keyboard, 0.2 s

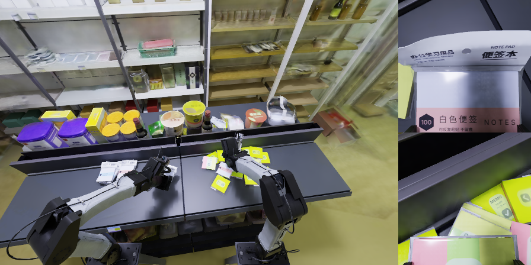R 199 753 501, 32 66 68, 92 -3 -40, 76. L -187 775 350, 15 88 45, 94 1 -33, 76. Camera 854, -1 76 65, 100 1 0

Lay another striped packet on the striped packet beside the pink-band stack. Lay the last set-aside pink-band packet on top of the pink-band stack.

R> a25 r6 s5 k1 q6 x41 L> a14 r8 w3 q2 x41
